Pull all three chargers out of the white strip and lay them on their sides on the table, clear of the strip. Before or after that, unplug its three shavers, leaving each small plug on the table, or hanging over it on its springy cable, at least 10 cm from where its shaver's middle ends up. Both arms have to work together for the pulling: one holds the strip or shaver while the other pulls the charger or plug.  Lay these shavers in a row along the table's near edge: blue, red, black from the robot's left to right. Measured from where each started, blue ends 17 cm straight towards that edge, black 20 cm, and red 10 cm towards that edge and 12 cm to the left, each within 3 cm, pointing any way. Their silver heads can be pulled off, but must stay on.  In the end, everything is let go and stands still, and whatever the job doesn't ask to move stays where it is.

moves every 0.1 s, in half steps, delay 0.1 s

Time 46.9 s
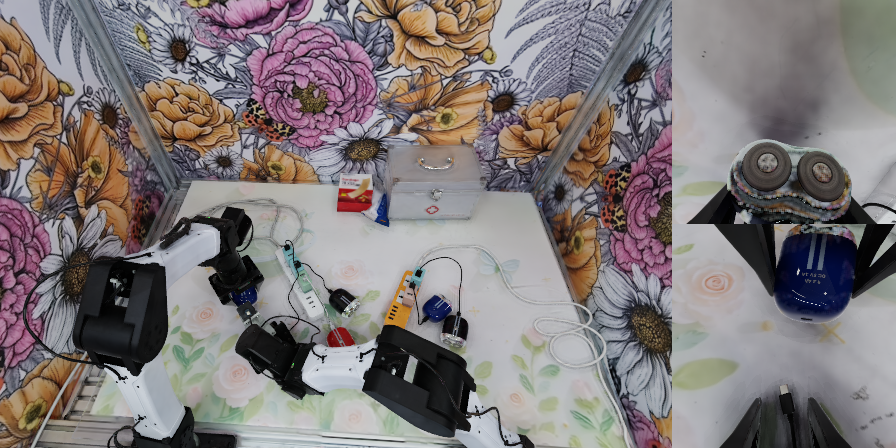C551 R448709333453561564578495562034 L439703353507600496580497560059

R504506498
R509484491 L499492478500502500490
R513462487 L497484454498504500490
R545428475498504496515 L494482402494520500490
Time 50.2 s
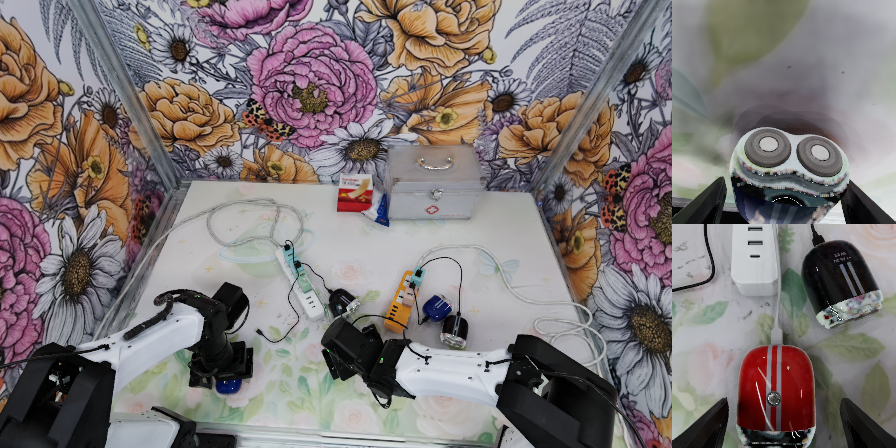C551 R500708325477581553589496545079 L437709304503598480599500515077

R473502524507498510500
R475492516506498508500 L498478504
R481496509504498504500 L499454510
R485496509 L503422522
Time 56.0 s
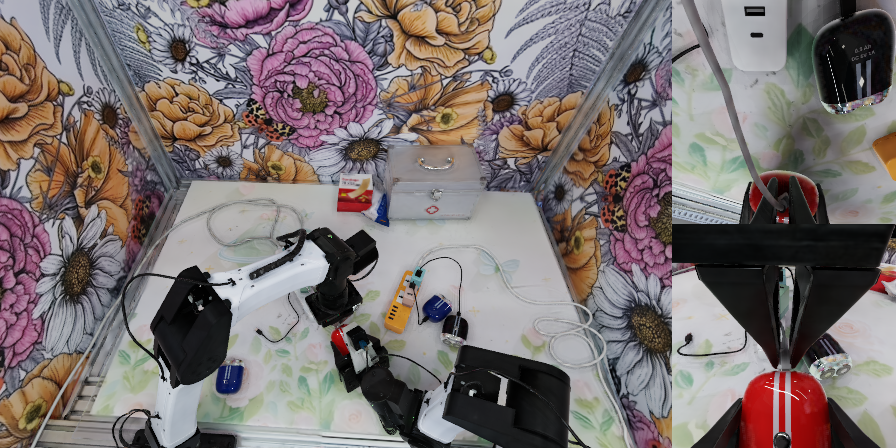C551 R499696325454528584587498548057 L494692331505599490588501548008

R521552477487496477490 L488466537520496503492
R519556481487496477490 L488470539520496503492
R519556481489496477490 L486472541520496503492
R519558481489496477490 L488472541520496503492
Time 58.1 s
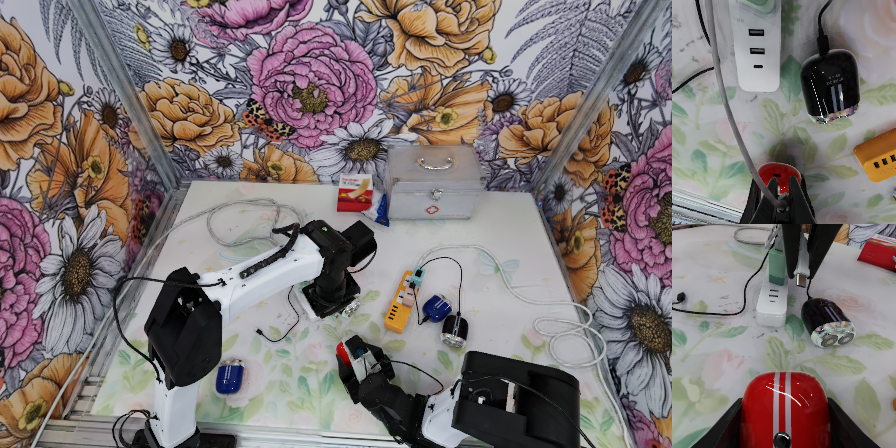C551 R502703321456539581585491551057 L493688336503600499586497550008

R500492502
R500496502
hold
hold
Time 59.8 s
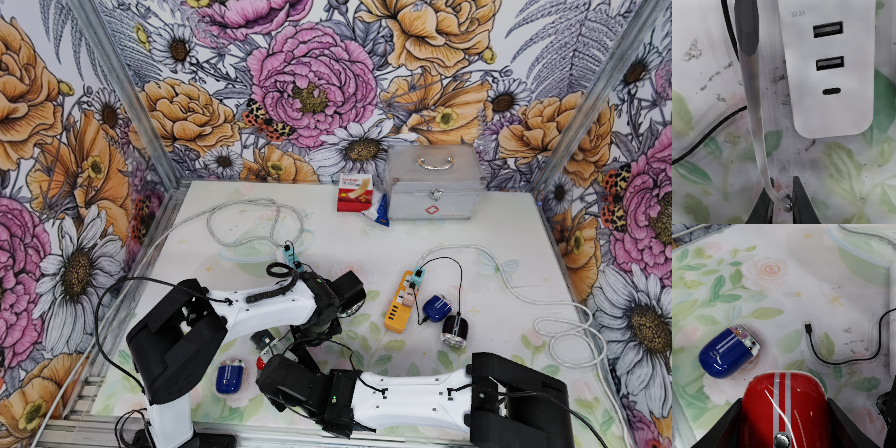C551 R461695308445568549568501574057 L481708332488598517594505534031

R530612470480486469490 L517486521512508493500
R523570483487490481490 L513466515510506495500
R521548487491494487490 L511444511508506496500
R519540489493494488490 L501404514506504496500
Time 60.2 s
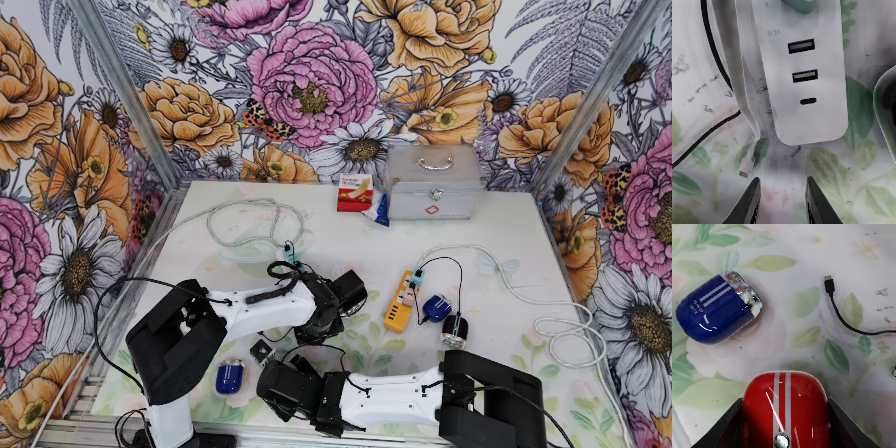C551 R463704306450575543565500576057 L482706333490597521594502533031

R519540491493494488490 L491372515
R519540491493494488524 L451370523
R519538491493496488524 L412384529
R525508486495496488517 L380420533480494503500
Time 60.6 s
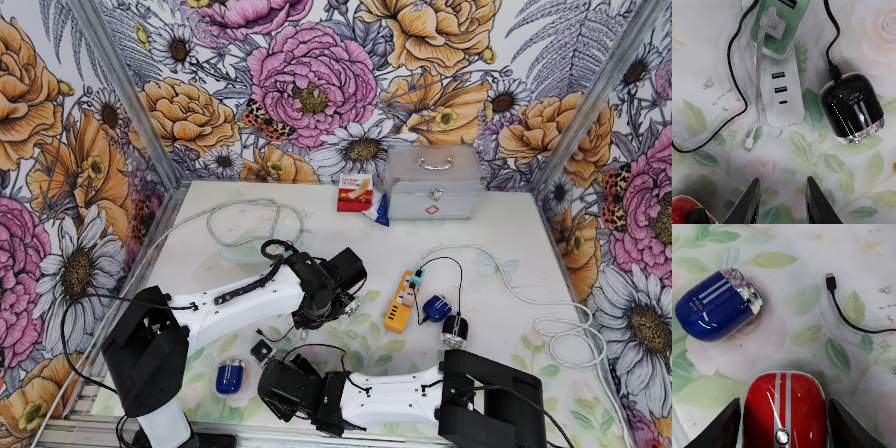C551 R463705306450576542564501577079 L479687338495597526594496533031

R529478480495496488500 L376442536466488496500
R556436501497498490500 L406466530453486487500
R577396521 L431482516445484479500
R600408570 L464500500447490481500
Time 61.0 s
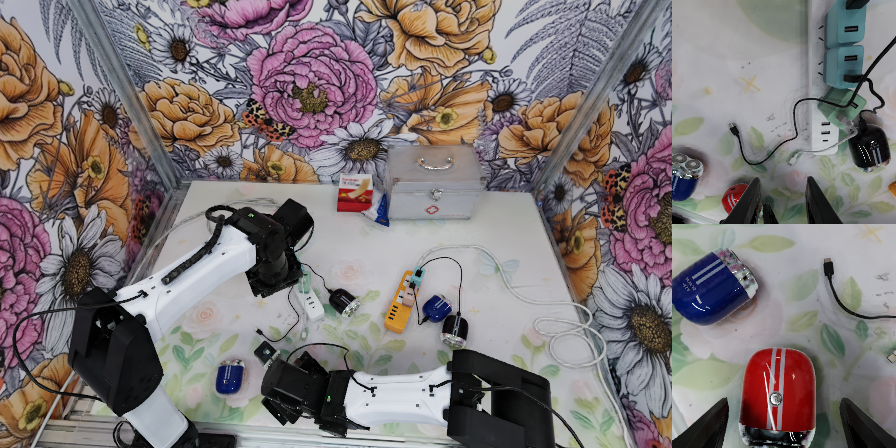C551 R469699306452578540564500577079 L459677348497599512588497546031

R617448605498502496500 L479510489451494483500
R625500619495498488500 L495510480465500488500
R621524611493494486500 L505502482477502489500
R606512602496488492494 L507502484486502493500
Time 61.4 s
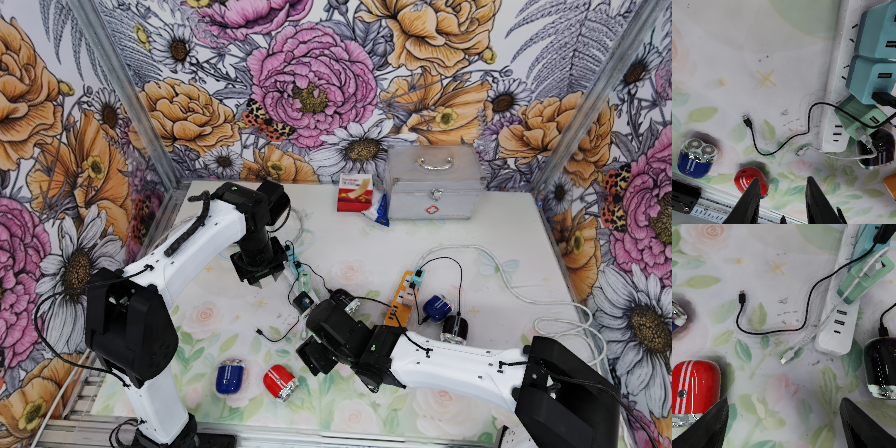C551 R488693329455577545570499571079 L456678348502600495587501549031

R594500602498484496494 L507502492490502495500
R573496582498484498500 L506504496492502496500
R550496563498482500500 L504504498494502496500
R516496527496482500500 L502504498
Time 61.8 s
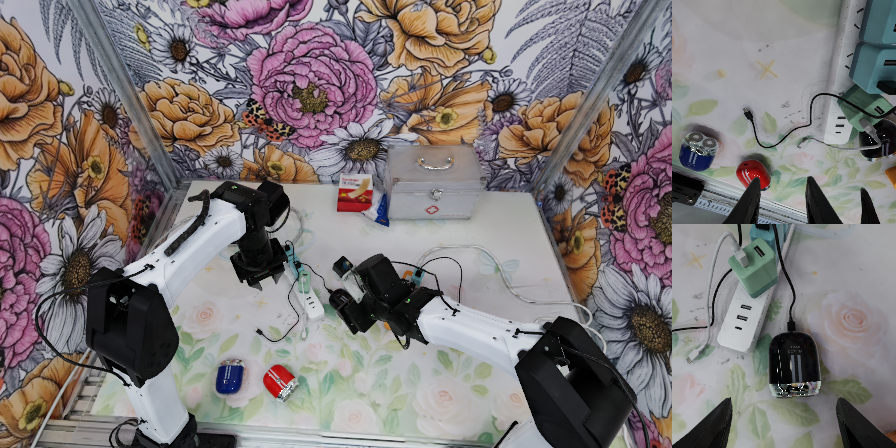C551 R505693348457578546571498570074 L457678347504600493588500548031

R494496502496484500500 L500504498
R487494489496488500500
R489494489496492500500
R489494491496494500500
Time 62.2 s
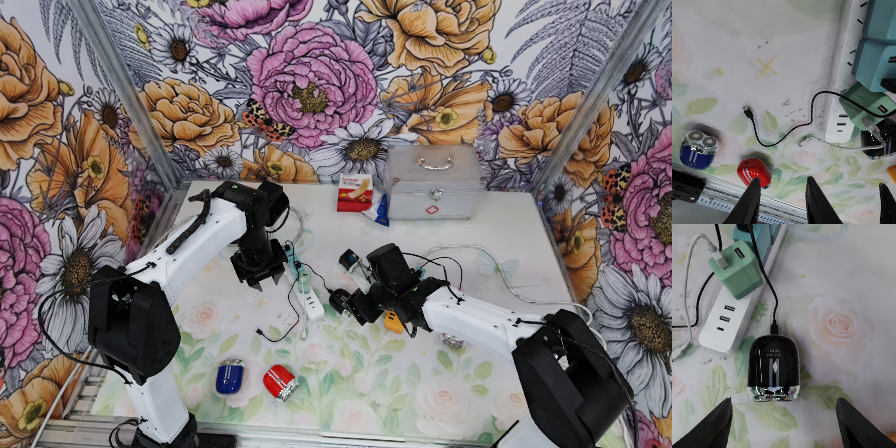C551 R506694349455578544568498573074 L457679347504599491588501548031

R489494491496494500500
R492496493496496500500
R494498492
R496502494
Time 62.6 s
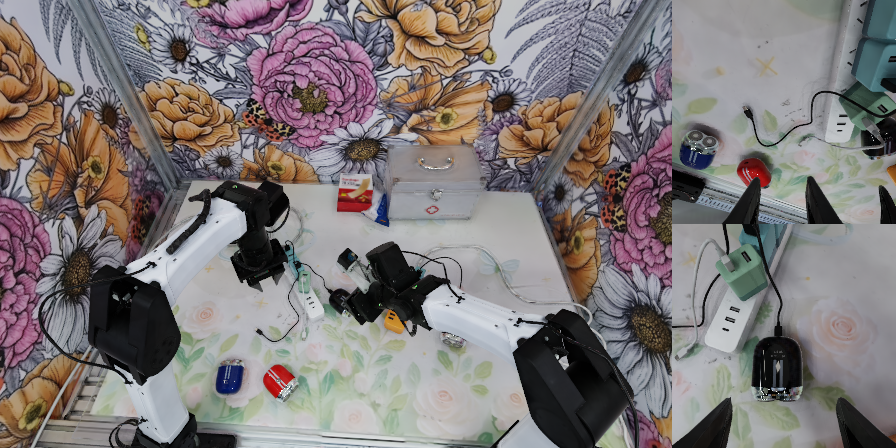C551 R505693348454578542567499574074 L457679347504599491588501548031

R498502496
hold
hold
hold
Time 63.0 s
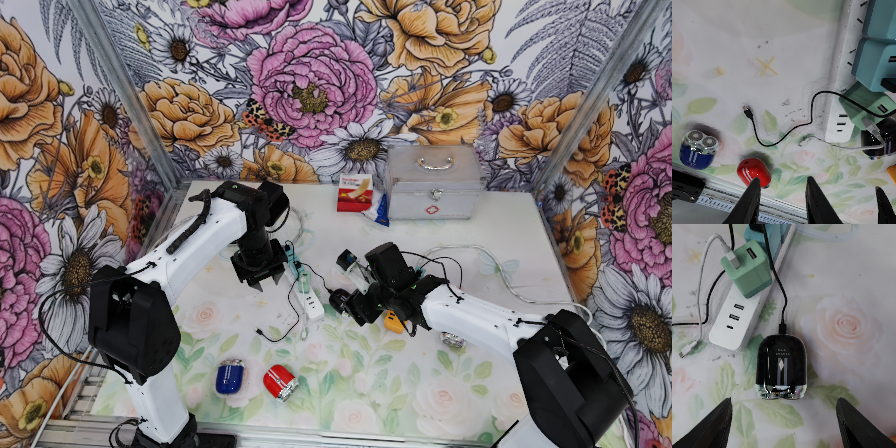C551 R505693348454579541566500575074 L457679347504599491588501548031

R489520509
R477540515
R463562524
R458568533
R460554540508504506500
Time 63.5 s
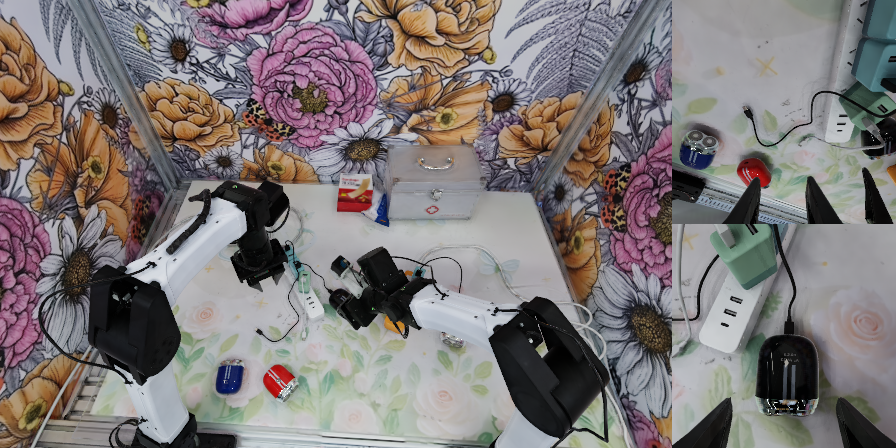C551 R501704348455582536565501576074 L457679347504599491588501548031

R465538544510506507500
R476512538512508507500
R486494529510508507500
R493486520510506505500
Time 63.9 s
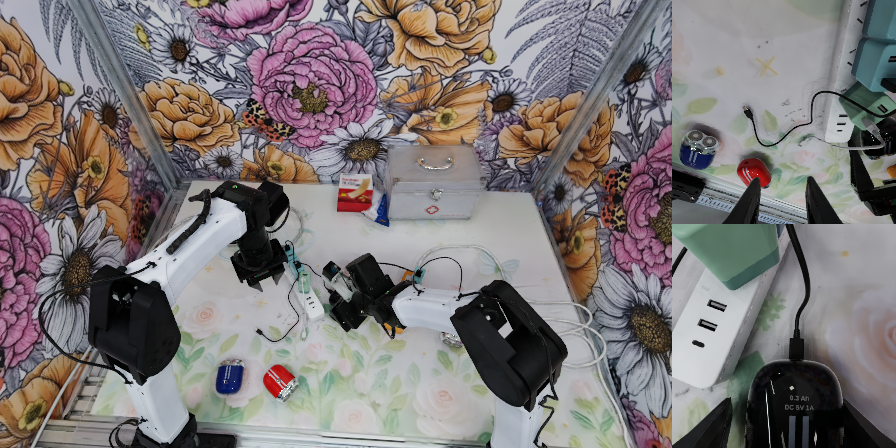C551 R497710351454581537565502576074 L457679347504599491588501548031

R497488518508506504500
R499490516506506502500
R501492514506506502500
R501494512504504502470
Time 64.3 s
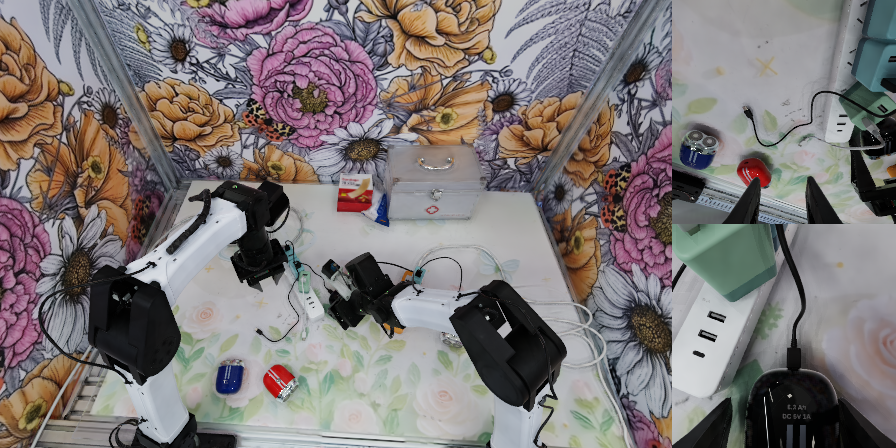C551 R496709353454579540566501575074 L457679347504599491588501548031

R500496508504502500470
R502500504502502500484
R500500502500500500488
R502490500506504506488
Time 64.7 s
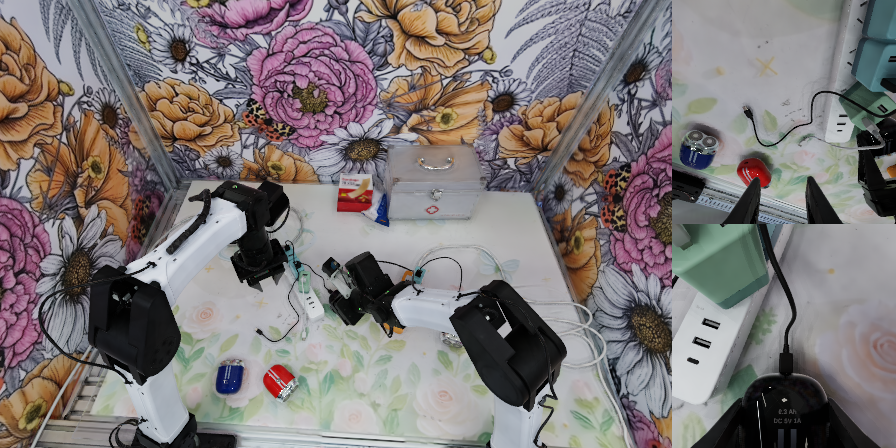C551 R497709353455579541567500575057 L457679347504599491588501548031

R506480496513508511488
R509466491521514519490
R513454487527518522490
R511450491534522528490 L523500509
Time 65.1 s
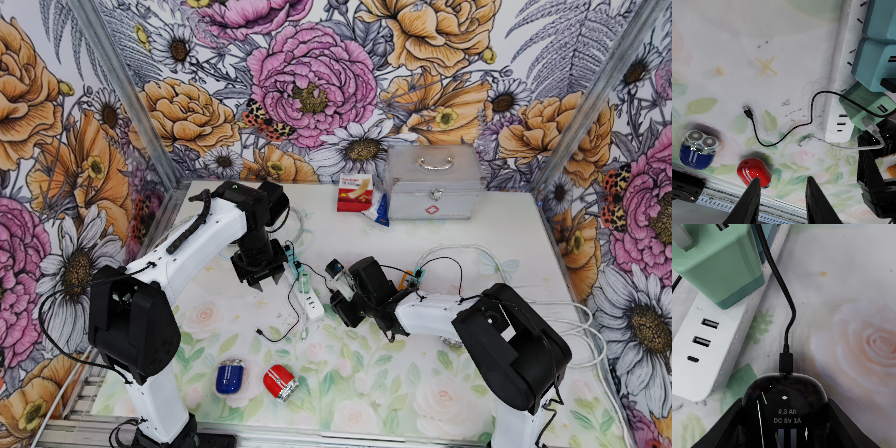C551 R498708352453574548570499571057 L457679347504599491588501548031

R506446500540524532490 L543500515
R505446510544526535490 L580504525
R505444514548528537490 L606510526
R505442516550530539490 L618514525494498502500
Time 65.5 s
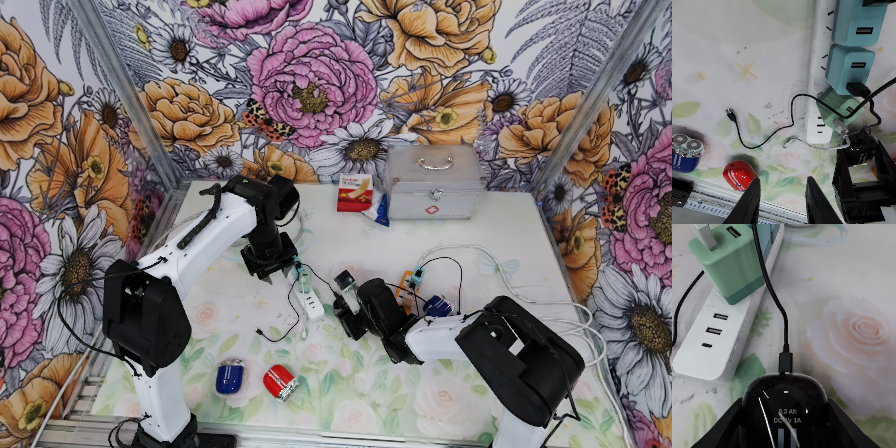C551 R500707349450559564577497563057 L467678352505600494588498547031

R507444516551532541490 L618516523494494502500
R507452514544528537490 L610524521494492502500
R507450512540524534490 L605534518494492500500
R507448514532518526490 L585540511494494500500
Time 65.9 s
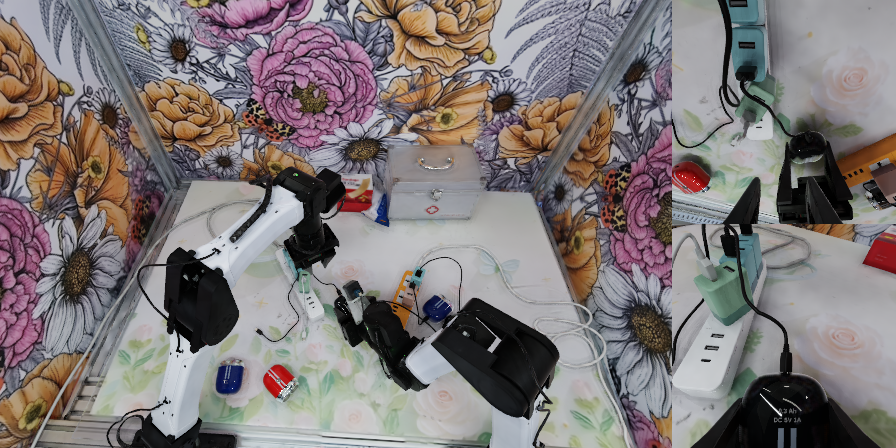C551 R500705350452540579585497553057 L488680360508600496588495547031

R507454510523512519490 L566540504492494500500
R504462508515508513490 L534528494492496502500
R504474504511504509490 L513514491494496502500
R504484500506502506490 L501508484494498504500
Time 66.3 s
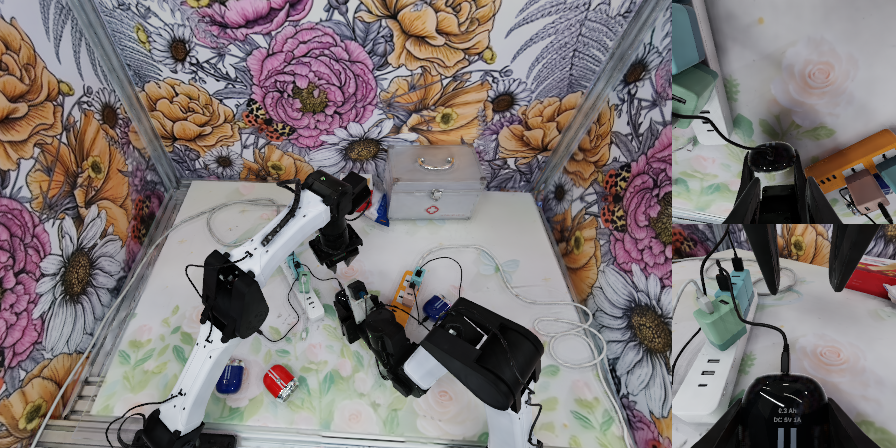C551 R500701351454530583587498549057 L496685362510599495588494548031

R504488498504502506490 L499506486494498504500
R502492498 L499506486494498504500
R502494498 L501506488
L501506490
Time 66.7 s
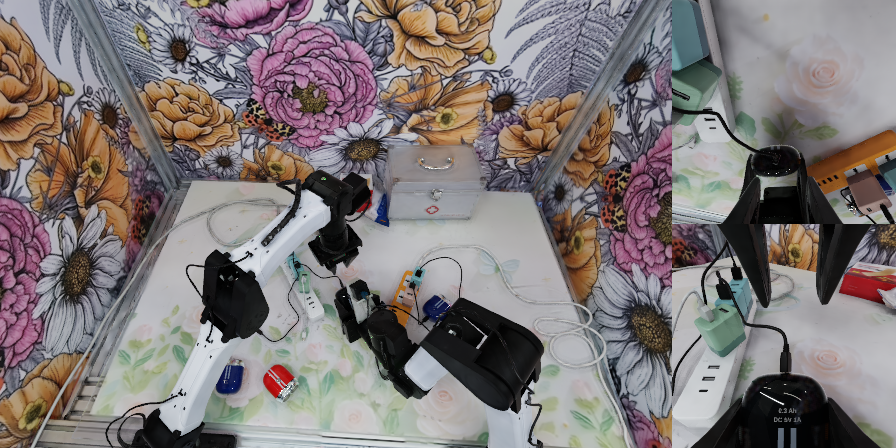C551 R501699351454528584588500548057 L496685361509599494587495549031

L504508494
L502508496
L500508498
L498504500
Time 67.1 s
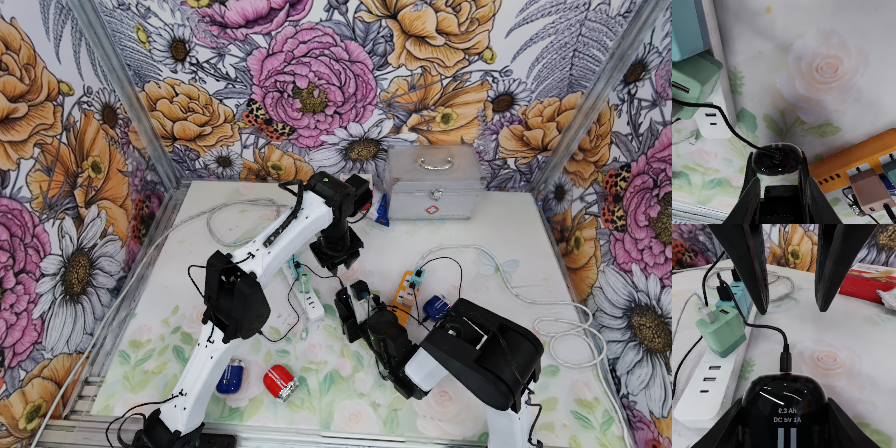C551 R501699351454527584588500548057 L496685360508599493587497549031

L500500502
hold
hold
hold
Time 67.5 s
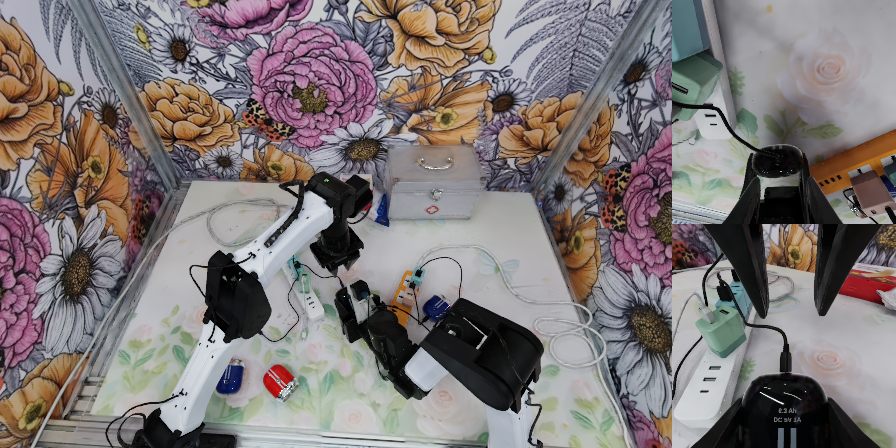C551 R501699351454527584588500548057 L496686360508599492587497549031

hold
L500520494498500504500
L499542486496502506500
L501558484496500506494
L507554488502500504494
L512520503510500497500
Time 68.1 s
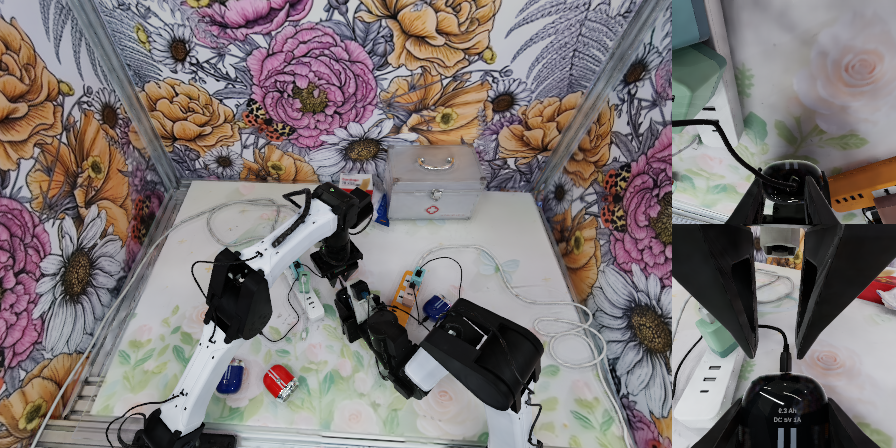C551 R501699351454528584588500548057 L495696356501599485587506549026

L513492511514500493500
R498492504 L511474511512500493500
R496492504 L508472507512500493500
R496492504 L506470508510500493500
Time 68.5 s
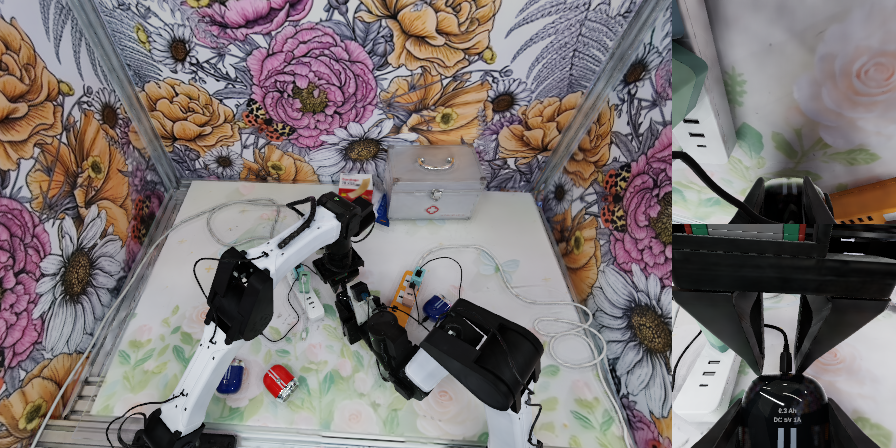C551 R501700350454529584588499548057 L496699356502599486587505549026

R496492504 L506470508510502493500
R496492504 L504472506510502495474
R496494502 L502480506508500496474
R498496502 L500492502504500500490
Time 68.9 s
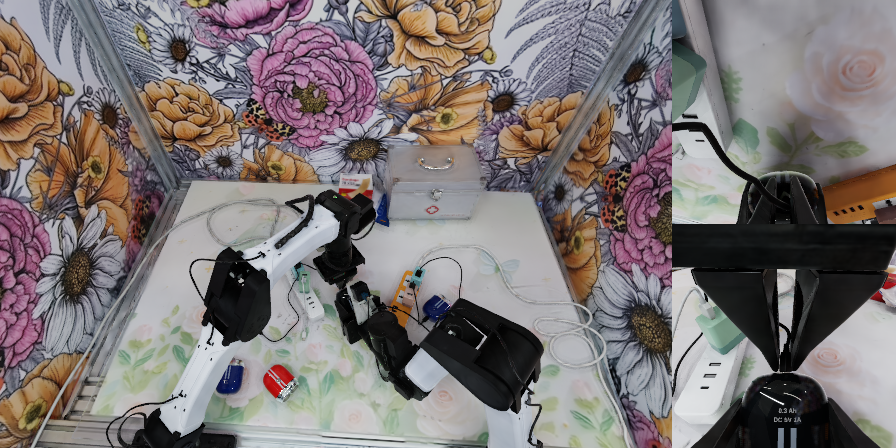C551 R500699351454527585588500548057 L496695357504599491587501549007

L500500500500500500493
R507512492494498492490 L500492504502500500493
R511516483489498489490 L498478508506500500493
R517522475487498485490 L497466512510498501493
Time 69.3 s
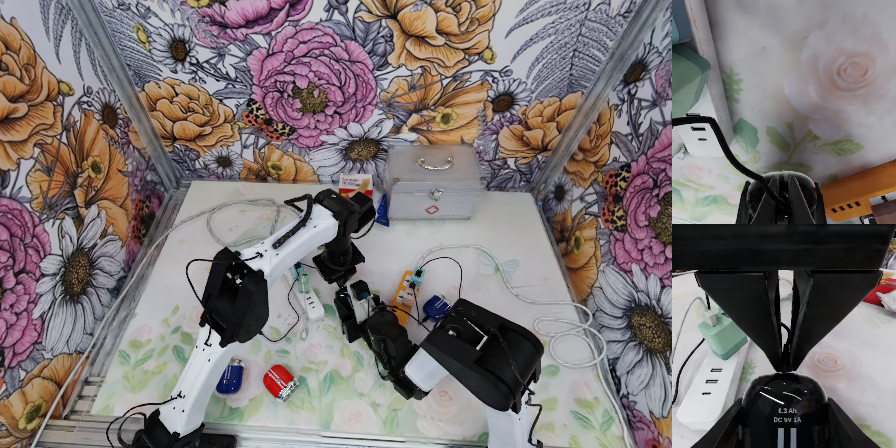C551 R501698351454528585588500548057 L497695357504600491587501549007

R522528467485498483490 L495456518512496501493
R528540460481496479490 L493450524516496501493
R529554454476496475490 L490448531518494503493
R525564456476496475490 L488460531518494503493
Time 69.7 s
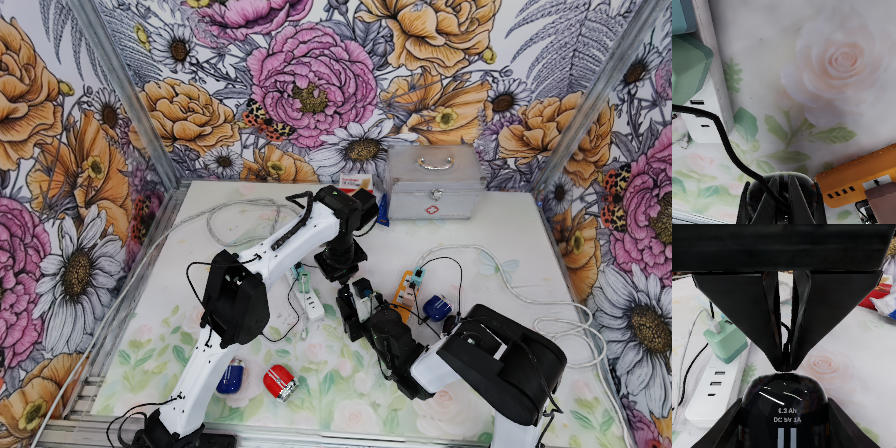C551 R502694350454527585588500547057 L498690356505600492588500548007

R522574461476496475490 L486470533516494503493
R522584465474496474490 L484482533516496503493
R524584464474496474490 L486482535516496503493
R524584464476496475490 L486482537516496503493
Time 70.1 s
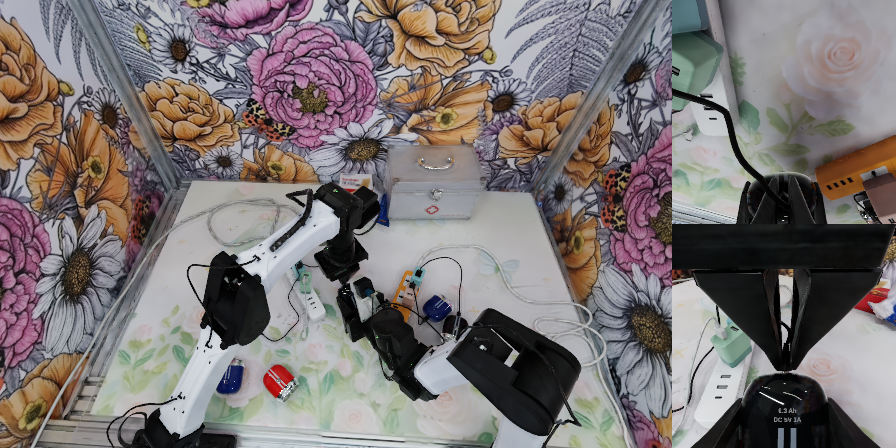C551 R502692349454527585588500548057 L498689355504600492587500549007

R522584467476498475490 L486482537516496503493
R522582467476498475490 L486482537516496501493
R522580471476498475490 L486486535516496503493
R511548487485500485490 L495494512
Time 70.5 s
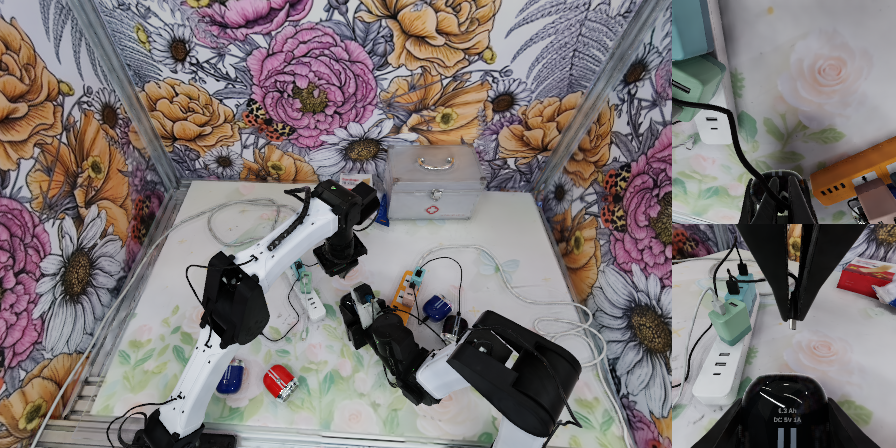C551 R506704343457543580587495550057 L496685362504600503586495551007

R493488514 L505508486494502500493
R487474519506500508490 L511518475488502501493
R489476517506500508490 L511518475488502501493
R491476515508500507490 L509518477488502501493
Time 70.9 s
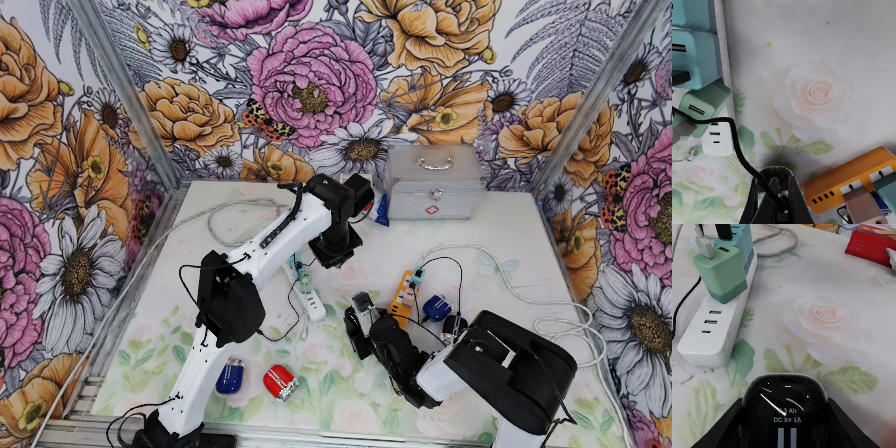C551 R506705343457545578586494550057 L495684363504600505586494551007

R491478511508500507490 L505518482490502501493
R493480508506500506490 L501516488492502500493
R494482508506500506490 L500516492492500500493
R496486506504502506490 L500516494494500502493
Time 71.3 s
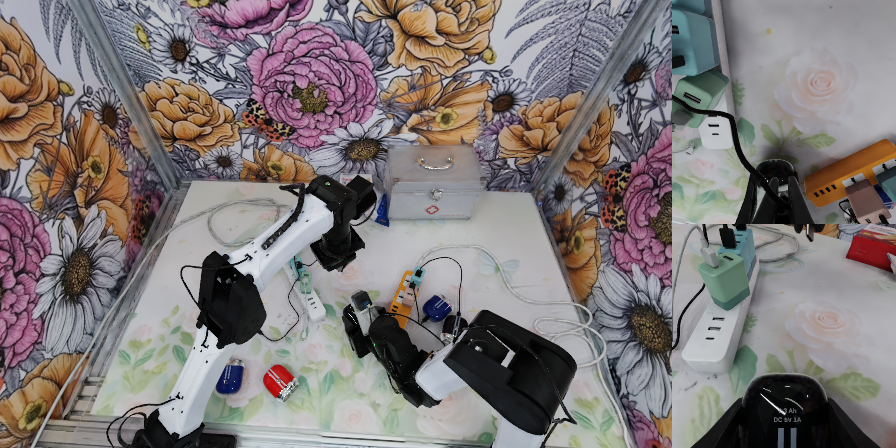C551 R505704343457543579586495550057 L496684361505600502586495551007

R498488504 L498514496
R500494502 L498512500
L498510500
L498506500
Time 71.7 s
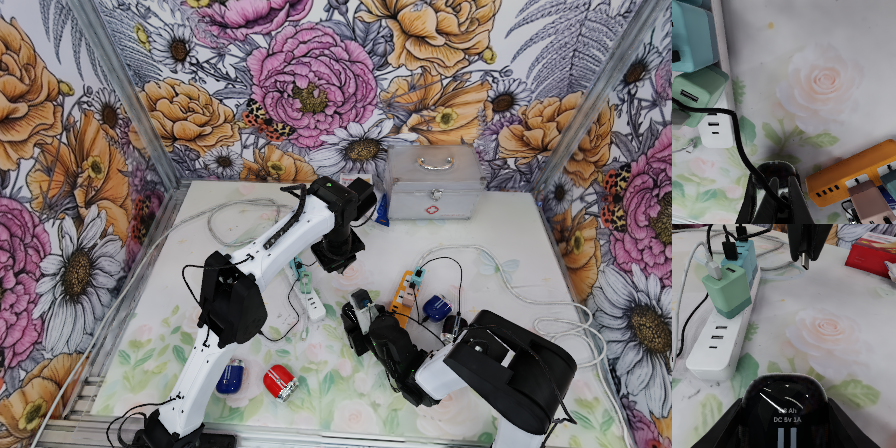C551 R504703344456541580586496550057 L496686361504600500586497551007

hold
hold
R498496474498500498490
R495494450496498496490
R490490402490494493490 L488524501506500506493
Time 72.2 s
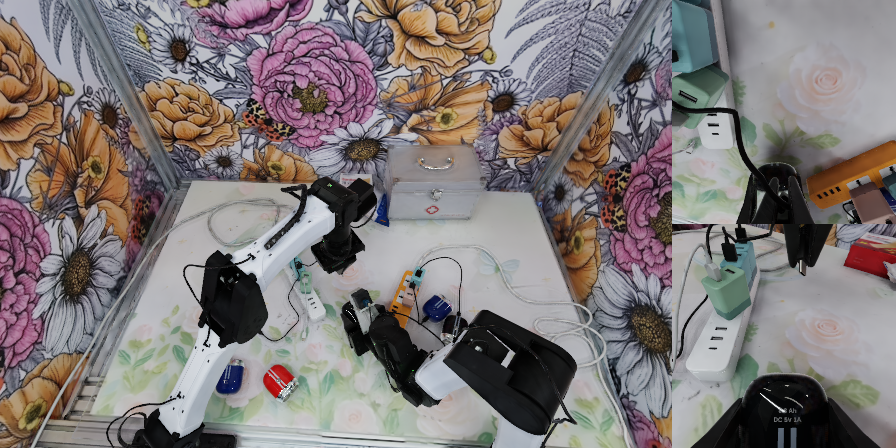C551 R504702342456541580586496550057 L496686361504600500586497551007

R486488363483492487490 L478548499515502511493
R483500353466486474490 L466570502527502516493
R487516361452482461490 L471558520543504513493
R497538378441482450490 L480536539553504509493
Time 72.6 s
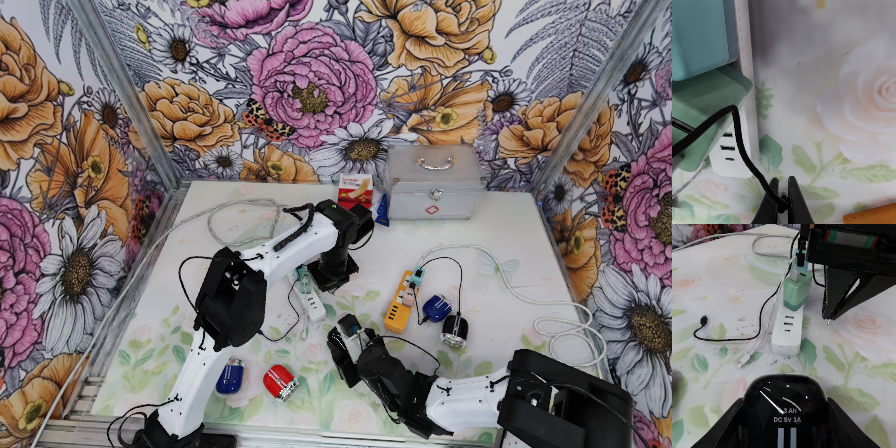C551 R494694320446548569579499562057 L488704354489599497587511548007

R501552380436478442490 L489526551554502505493
R514582399447480447490 L499502552546500499525
R529600422459486456490 L509482548536498494525
R541602451472494466490 L514468537526498492518
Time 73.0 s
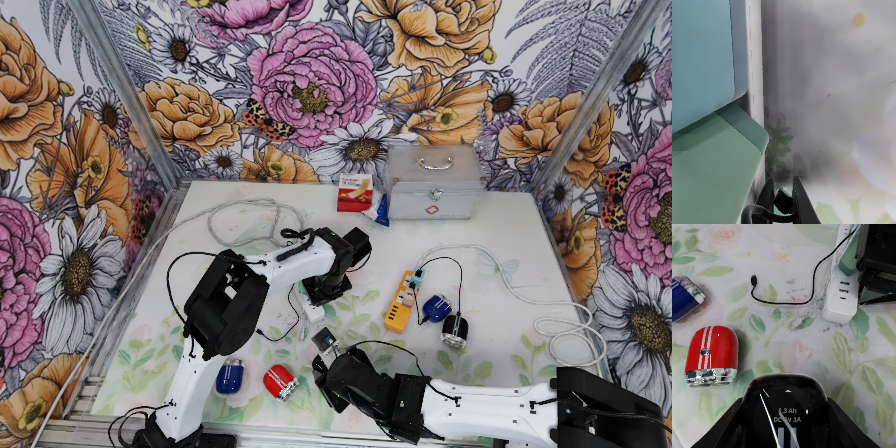C551 R490698308450570551572501569057 L485711357484598513587508548031

R534588468482496475490 L512464527520498493500
R527556476489496485490 L509442521516498493500
R521536481493498490490 L509422517514500493500
R513520485496498494490 L507384516512500493500
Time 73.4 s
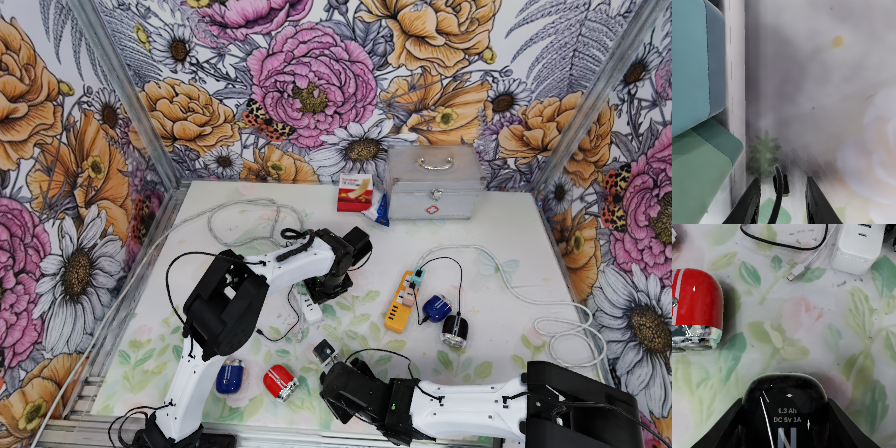C551 R493706306456577547572499569057 L486709358485597517587505549031

R513518487496498494490 L505352512510500495500
R515520487496498492490 L474346502504500496500
R515520485496498492490 L441352488496500496500
R515518487496498492490 L420396475488500499500
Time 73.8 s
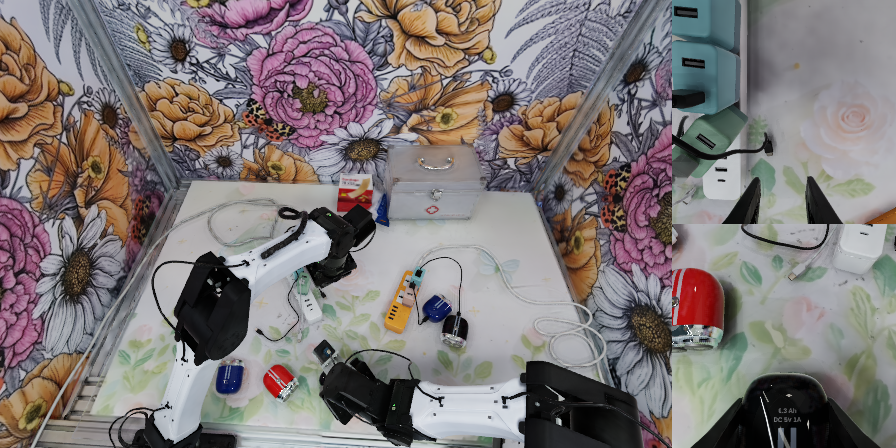C551 R493706305456576547572500569057 L486689360489597521587499549031

R513516489496498494490 L416434477486500497500
R510512495498498494490 L447466481488502497500
R508508498 L475486481492506496500
R504504500 L495490486494506496500
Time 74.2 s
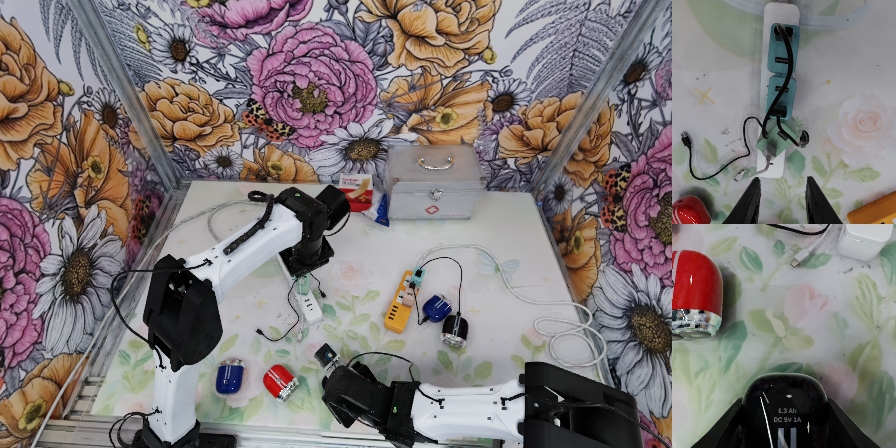C551 R494708304457578545571499570057 L475682359489598516586502551031

L501490490498506496500
L504486494500504496500
L504484496
L502486496
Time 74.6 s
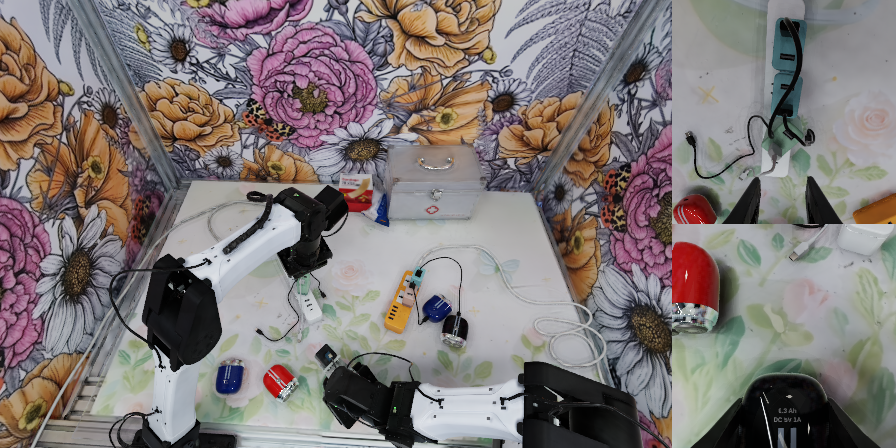C551 R494709304457579545571499570057 L475682358489598514587502550031

L502486496
L502490498
L502496500
hold
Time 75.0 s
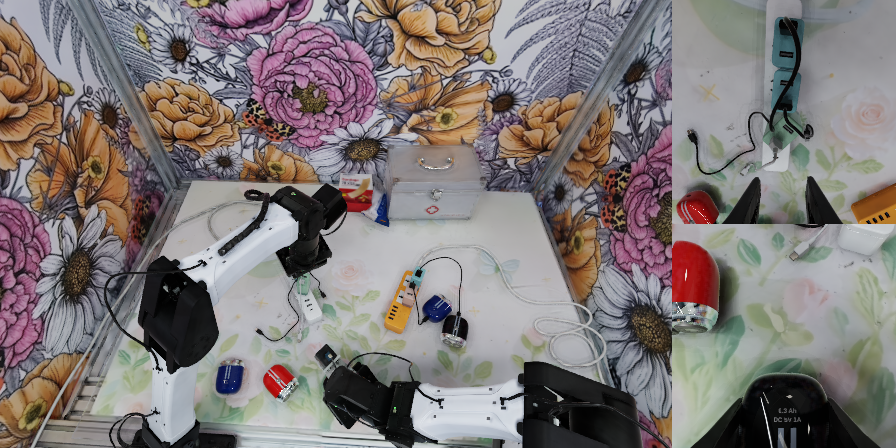C551 R495709304457579545571499570057 L475680358491598515587501549031

hold
hold
R498498500500502502524 L500508500500508500500
R498498500500500502524 L498514498500518500500
R498498500500502500517 L498520498500528500500
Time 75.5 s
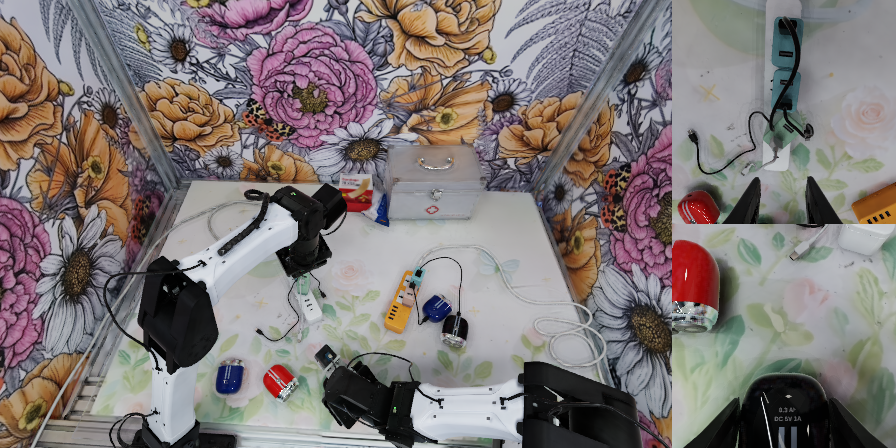C551 R495709304457579545571498570079 L475681357490598515588502547031

L498522498502534498500
R504474496 L500520504504538496500
R509452491 L500520506504540496500
R518412495496510508495 L502520508506542496505
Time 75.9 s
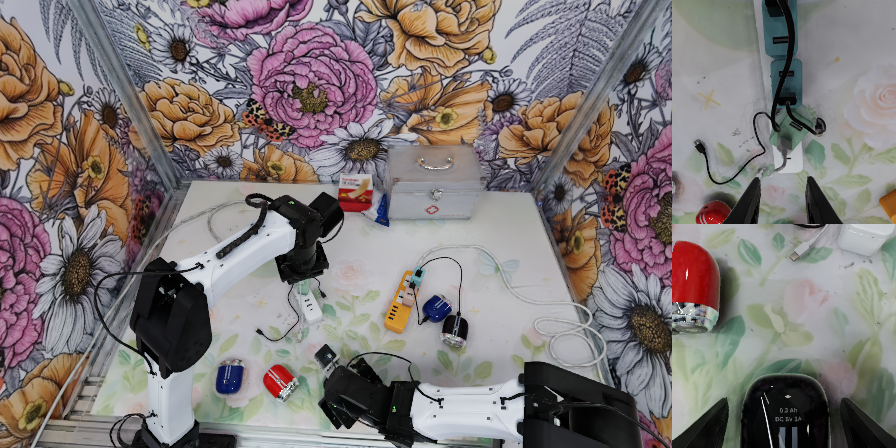C551 R495707303458579544571498570079 L474685355492599514595503530031

R522378501493518516495 L504522508506542496505
R519406523488534527486 L502522508506542496500
R521454541480546531489 L501522510506542496500
R521504555472554534483 L501534516506538494500
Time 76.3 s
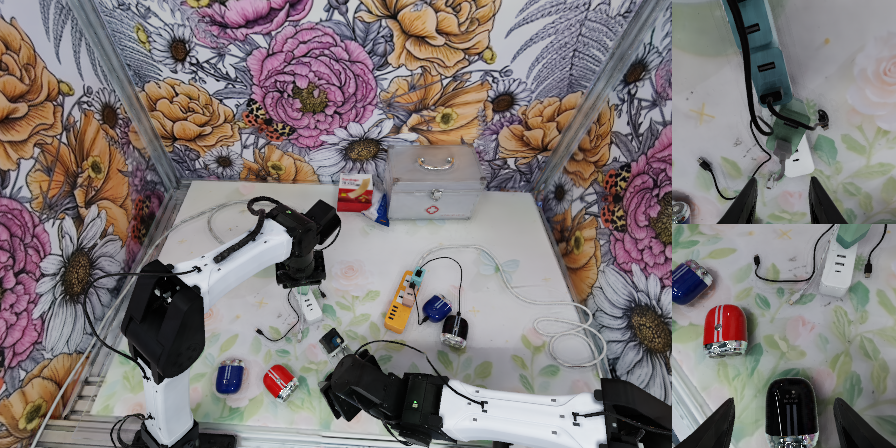C551 R494689306451573549578511561065 L474689353495599515599503510035

R516516557470556540489 L499546522506534494500
R504512558473556548483 L502558528506522496500
R496508558475556552489 L506562534506514496500
R492500563475556554484 L508548532506506496500
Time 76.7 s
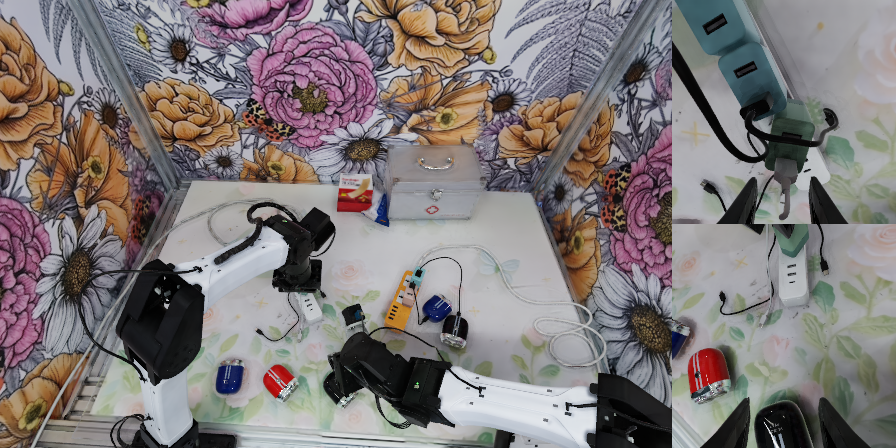C551 R497692316454571553588533534044 L473695354498599516600502496035

R492498565475556556489 L506540526
R494496566477558557483 L501532516
R492494567477558557489 L499528512
R490492569477558557483 L497528510
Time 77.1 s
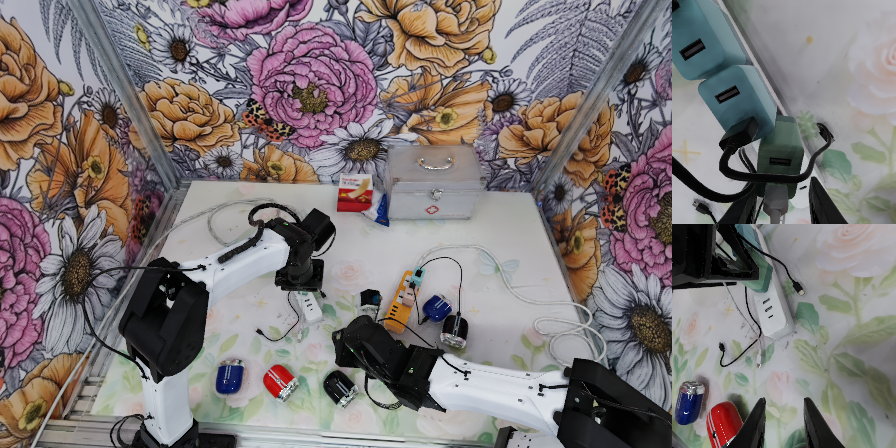C551 R496693326454566559583555503023 L474696356500598518600501494035

R490490571479558557489 L496528508
R487484577482560559489 L496526506498500500464
R485484579484562561494 L498518502498500500464
R481494581484562559492 L500510502500500500475
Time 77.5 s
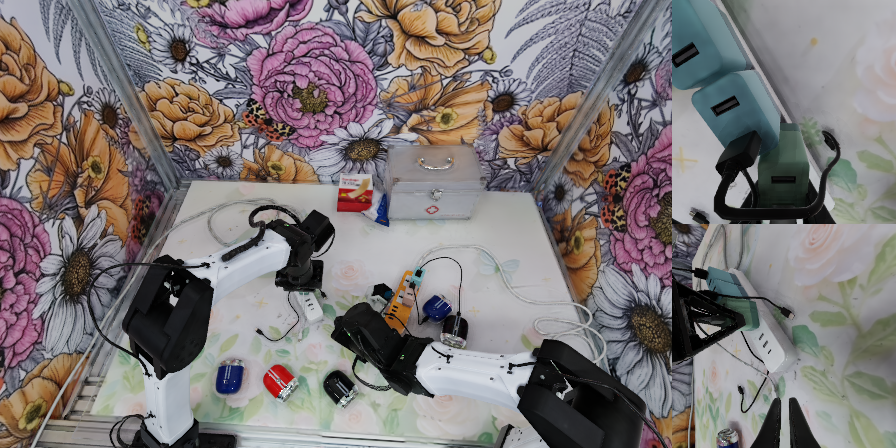C551 R494695335456563564564572473003 L474699357500598517600501494025

R479506581483562557500 L500510502500500500475
R480510569487554549500 L500510502500492500475
R485508557490546541500 L502510502500486500490
R494496538496532528500 L502508502500474500490
